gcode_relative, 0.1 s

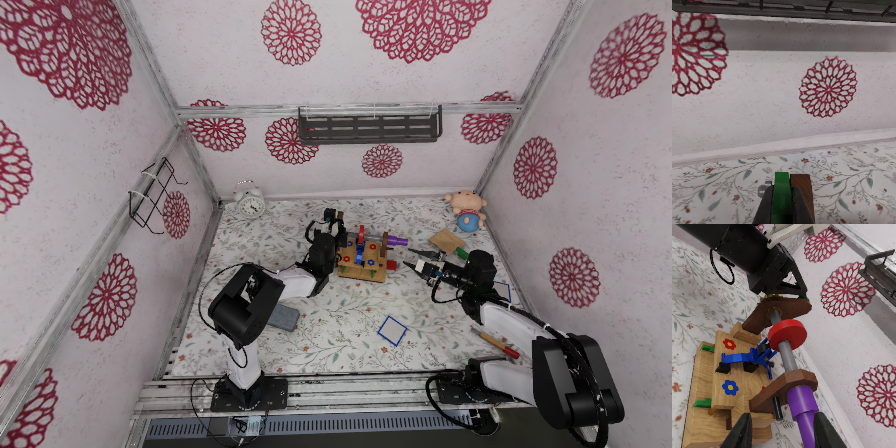R 305 -154 208, 57 81 -12, 67 -37 64, 34. L 455 58 220, 98 -20 -1, -20 -98 1, 10. Camera -133 65 891, 64 -1 -77, -3 -100 -1

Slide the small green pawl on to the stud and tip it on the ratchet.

T1 G91 G1 X2.5 Y-2.7 Z-1.8 A0.4 B1.8 C-1.5 S46.1
T2 G91 G1 X0.0 Y0.0 Z0.0 A0.0 B0.0 C0.0 S34.4
